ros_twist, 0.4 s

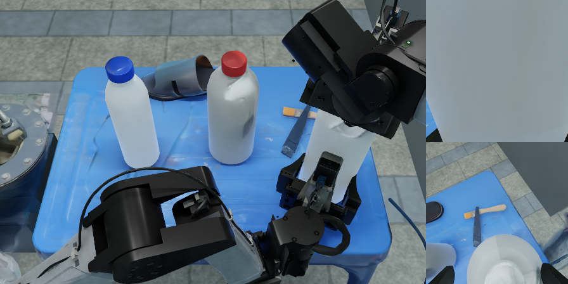R 298 -187 245, 64 -25 -73, -44 -89 -8, 81. L 278 -181 77, 90 -45 -1, -45 -90 0, 87. Camera -123 4 722, 58 2 -81, 1 -100 -1

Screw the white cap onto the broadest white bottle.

right_twist: {linear: {x: 0.000, y: -0.003, z: 0.001}, angular: {x: 0.00, y: 0.01, z: 0.36}}
right_gripper: {position: 0.082}
left_twist: {linear: {x: 0.000, y: 0.000, z: 0.000}, angular: {x: 0.00, y: 0.00, z: 0.00}}
left_gripper: {position: 0.047}
